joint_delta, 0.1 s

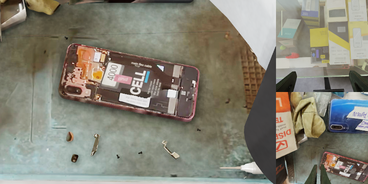R joints 33 136 129 -73 0 32, 418 -35 93, 14 10 -99, 2 -100 -9, 8. L joints 12 76 98 -84 7 11, 275 347 305, 47 -2 -88, -2 -100 1, 92. Camera 2 -4 700, 44 -15 -89, -7 -99 13

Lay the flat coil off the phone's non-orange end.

R559328214610495660510
